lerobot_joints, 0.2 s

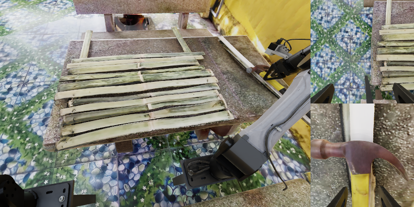R joints -56 139 125 -74 -13 -69, 304 -636 46, 22 10 -97, 24 -97 -4, 50. L joints 13 77 98 -83 7 11, 279 307 299, 47 0 -88, 1 -100 0, 92. Camera -26 -19 458, 52 -17 -84, -18 -98 9
{"right_j1.pos": -55.7, "right_j2.pos": 138.6, "right_j3.pos": 125.0, "right_j4.pos": -73.5, "right_j5.pos": -12.9, "right_j6.pos": -69.5, "right_grip.pos": 55, "left_j1.pos": 12.8, "left_j2.pos": 76.8, "left_j3.pos": 98.2, "left_j4.pos": -83.1, "left_j5.pos": 6.7, "left_j6.pos": 11.0, "left_grip.pos": 100}

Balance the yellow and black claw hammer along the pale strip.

{"right_j1.pos": -55.6, "right_j2.pos": 134.1, "right_j3.pos": 123.8, "right_j4.pos": -73.7, "right_j5.pos": -12.5, "right_j6.pos": -68.9, "right_grip.pos": 55, "left_j1.pos": 12.8, "left_j2.pos": 76.8, "left_j3.pos": 98.2, "left_j4.pos": -83.1, "left_j5.pos": 6.7, "left_j6.pos": 11.0, "left_grip.pos": 100}
